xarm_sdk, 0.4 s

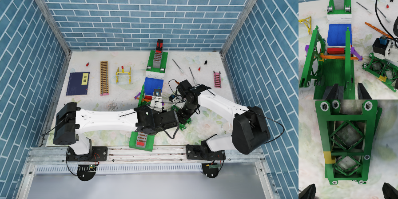R 190 -206 73, 2 2 -100, 72 -69 0, 92. L 176 -38 203, 77 -14 -62, -19 -98 -1, 28. Camera -171 13 890, 49 -3 -87, -1 -100 2
right.set_servo_cartesian([189.5, -206.3, 73.3, 179.9, -1.8, 46.4])
right.set_gripper_position(842)
left.set_servo_cartesian([175.5, -37.6, 203.1, -179.1, -51.7, -11.5])
left.set_gripper_position(258)

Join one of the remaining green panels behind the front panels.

right.set_servo_cartesian([185.9, -208.7, 73.5, 180.4, -0.9, 46.8])
right.set_gripper_position(850)
left.set_gripper_position(259)
